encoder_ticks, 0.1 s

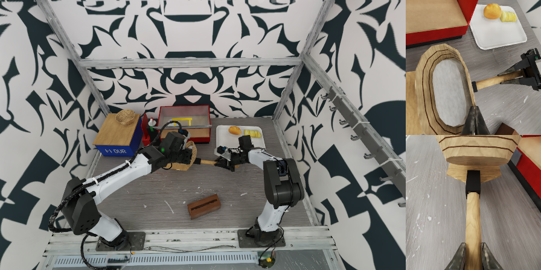R joints 6 101 56 -23 -56 -64, 334 -130 89, 12 84 -52, 99 -14 0, 19. L joints -43 90 74 -29 1 -26, 326 3 187, 50 -48 -72, -38 -87 32, 2. Camera -120 -47 884, 63 -1 -78, -2 -100 0
2113,3193,2690,1782,1405,1322,19,1564,3077,2885,1722,2056,1751,2

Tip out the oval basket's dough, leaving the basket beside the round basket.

2113,3193,2690,1782,1405,1322,0,1639,2996,2734,1898,2210,1697,0
